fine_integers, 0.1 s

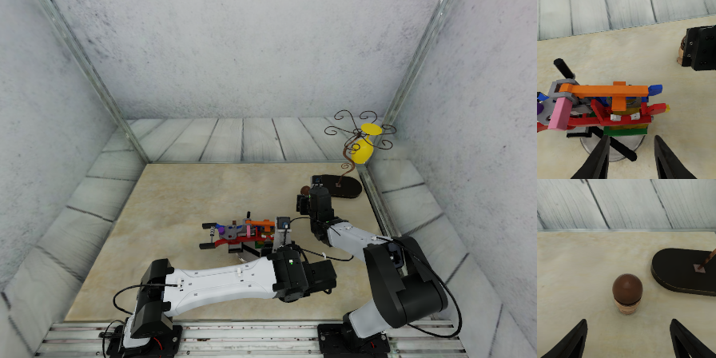R 436 -223 126, 87 0 -49, -1 -100 -1, 76. L 217 -76 207, 84 14 -53, 7 -99 -14, 36. Camera -55 -55 792, 66 -1 -75, -1 -100 0
43613,-22303,12572,-27072,135,-15924,7587,21723,-7622,20704,-26180,-2,-14364,3638

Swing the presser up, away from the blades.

43558,-22278,12434,-27094,150,-15871,7604,22567,-6887,20352,-25408,346,-14457,3712
